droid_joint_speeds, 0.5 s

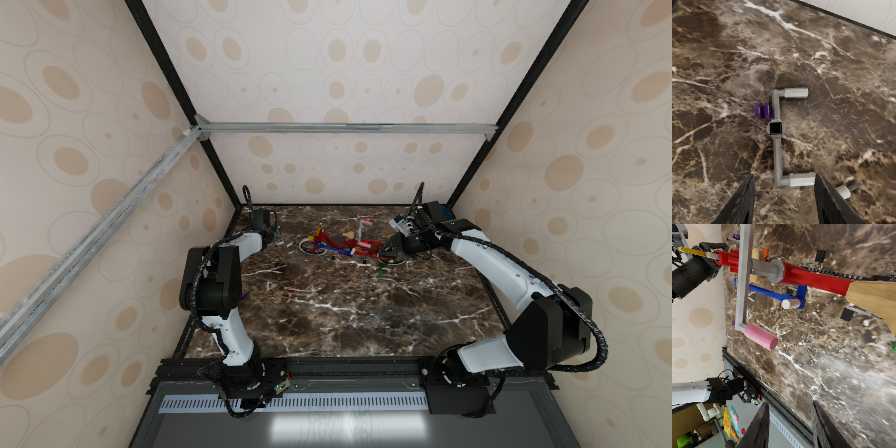R joints 15 89 74 -50 -42 20, 310 -107 211, 13 73 -67, 12 -69 -72, 31. L joints 1 109 67 -7 -7 -17, 487 336 79, 65 14 -75, 32 -94 10, 42. Camera -55 63 793, 65 -1 -76, -1 -100 1

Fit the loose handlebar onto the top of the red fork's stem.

[0.00, 0.00, 0.00, 0.00, 0.00, 0.00, 0.66, 0.00, 0.00, 0.02, -0.02, -0.01, -0.01, 0.54]
